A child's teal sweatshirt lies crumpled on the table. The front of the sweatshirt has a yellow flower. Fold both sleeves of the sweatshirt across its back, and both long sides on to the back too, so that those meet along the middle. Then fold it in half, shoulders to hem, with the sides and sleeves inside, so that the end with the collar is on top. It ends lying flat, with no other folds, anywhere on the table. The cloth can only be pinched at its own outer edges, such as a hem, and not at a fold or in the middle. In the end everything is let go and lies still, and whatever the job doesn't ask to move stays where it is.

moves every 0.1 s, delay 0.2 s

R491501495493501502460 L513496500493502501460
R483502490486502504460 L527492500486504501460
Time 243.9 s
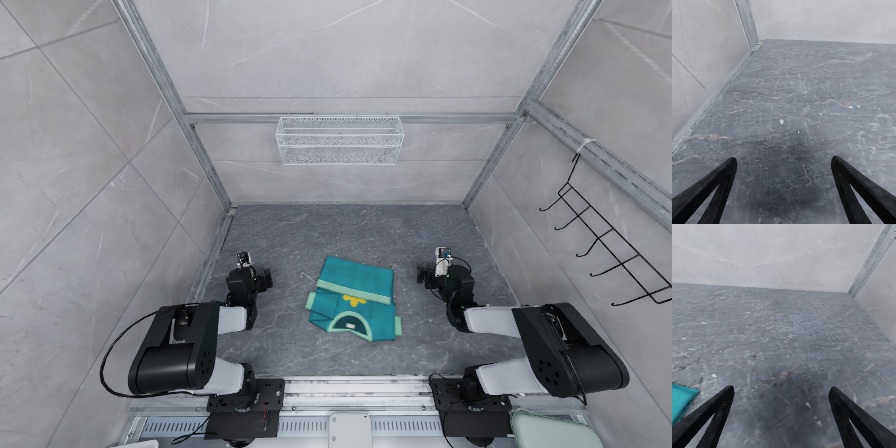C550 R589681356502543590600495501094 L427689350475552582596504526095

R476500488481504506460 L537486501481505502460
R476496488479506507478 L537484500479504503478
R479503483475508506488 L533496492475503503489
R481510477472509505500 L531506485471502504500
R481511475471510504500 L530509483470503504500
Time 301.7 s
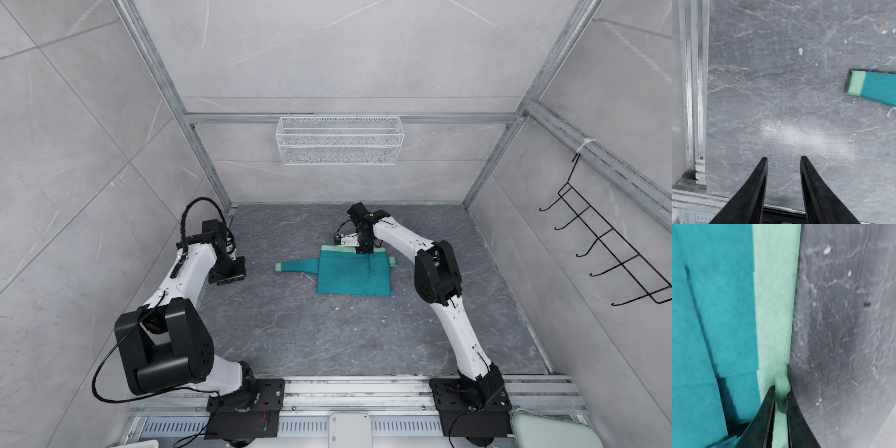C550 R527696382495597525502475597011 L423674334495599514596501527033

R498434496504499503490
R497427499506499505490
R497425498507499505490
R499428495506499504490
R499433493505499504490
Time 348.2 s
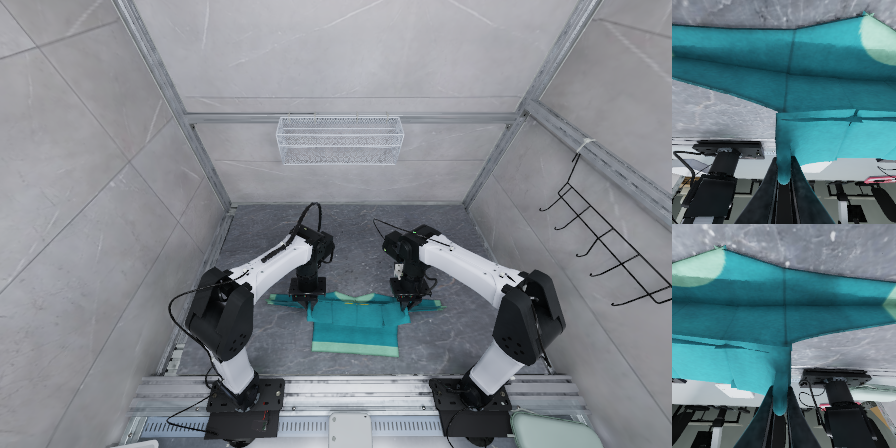C550 R554672311499594466600503504011 L484673309499594465600502503012

R501518496495500498490 L499513496497500501490
R501517496495500498490 L498513496497500501490
R501517495495500498490 L498512494497500501490
R502514495496500499490 L498509495
R502511495496500499490 L498507496
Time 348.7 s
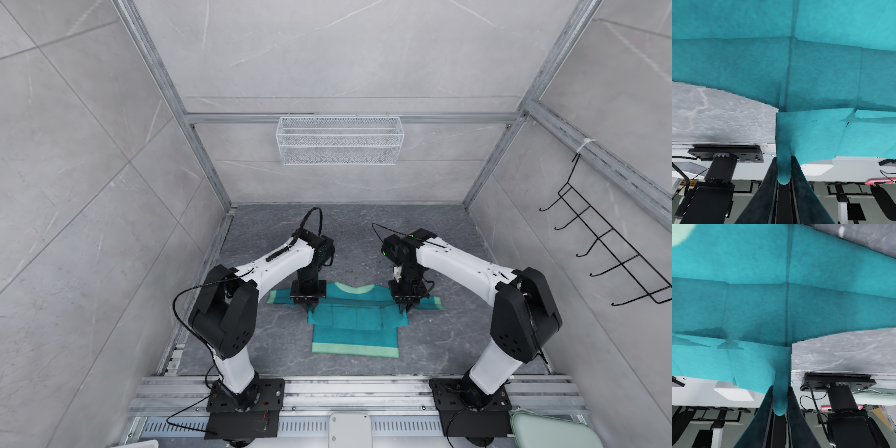C550 R554675311499594465600502504011 L484677309499593464600503504012

R502509496496500499490 L497505496
R502507496496500498490 L497504495
R502507496496500498490 L497503494
R503507496496500498490 L497503494
R502506496497500498490 L496503494
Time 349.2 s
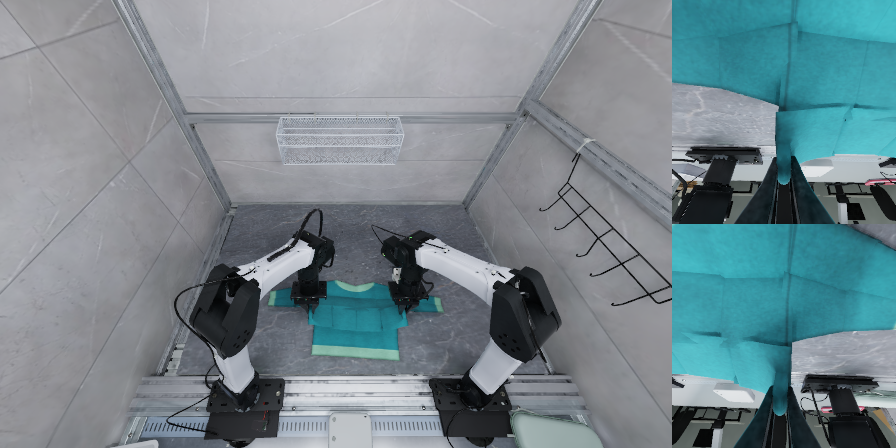C550 R554677311499594465600503503011 L484678309499593464600502504012

R502504497 L497502495
R501501498 L498501497
hold
hold
hold
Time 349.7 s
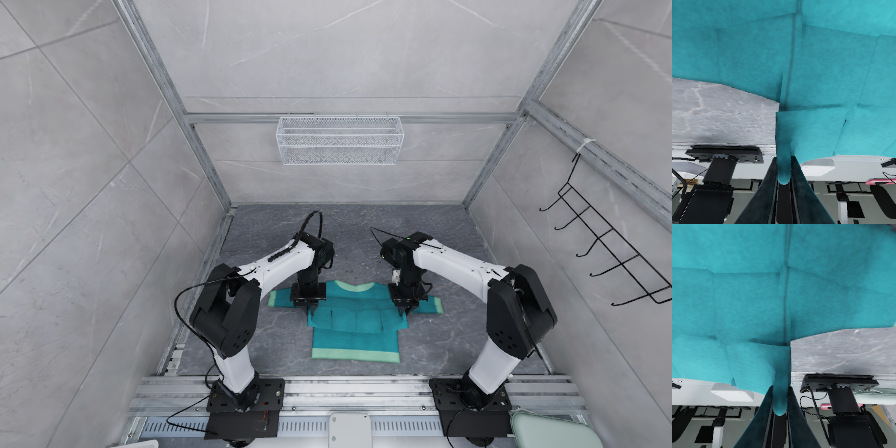C550 R554678310500593462600501503011 L484679308498593462600503504012

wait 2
R500498512 L499498512
R500497524 L500496524
R500494535 L500494535
R502492539 L498492540
R505492539502499500490 L496493538502500500490
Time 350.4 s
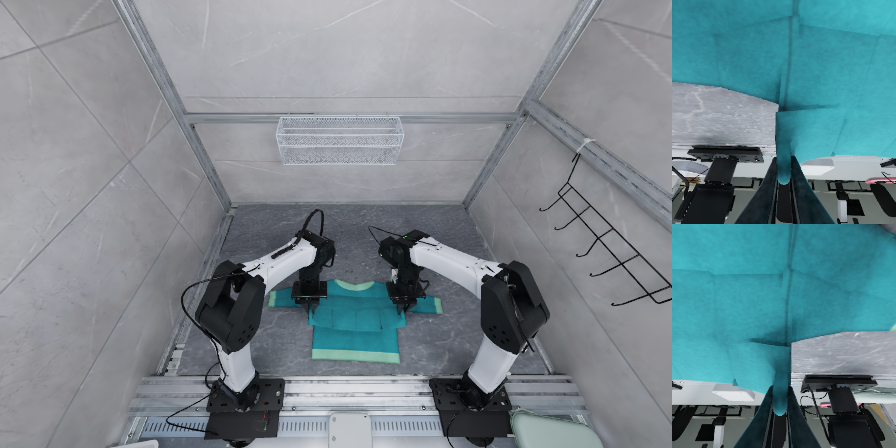C550 R553679313500592461600501503011 L485679311498592461600503503012

R505494537503499500490 L495495536503501501490
R506498534504498499490 L494498534504501501490
R507499530505498499490 L494500531505501501490
R506499526505498499490 L493500527505501501490
R506498519504498499490 L494499519504501502490
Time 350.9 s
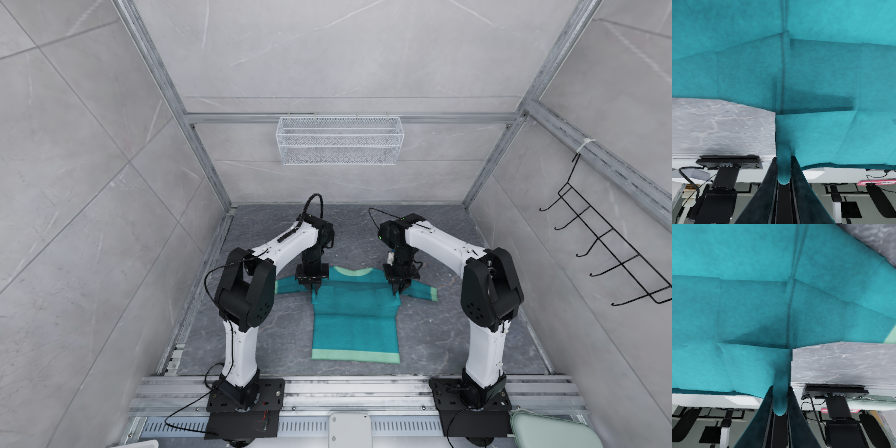C550 R552679328498593464600503502011 L486679327500593464600501504012

R506498518504499499490 L495499518504501501490
R506498517504499499490 L495499517504501501490
R505498518504499499490 L495499518504501501490
R505498518504499499490 L495499518504500501490
R505498517504499499490 L495499517504500501490
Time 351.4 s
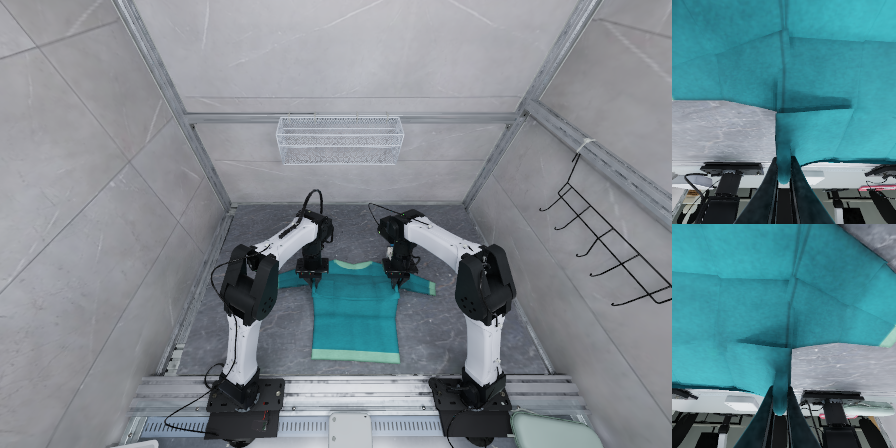C550 R552680333498594467600503503011 L485680332500594467600501504012

R506498516504499499490 L495499517504500501490
R506498516504500499490 L495499517504500501490
R506497514504500499490 L495499515504500501490
R505497512503499499490 L495498512503500501490
R505497510503499499490 L495498510
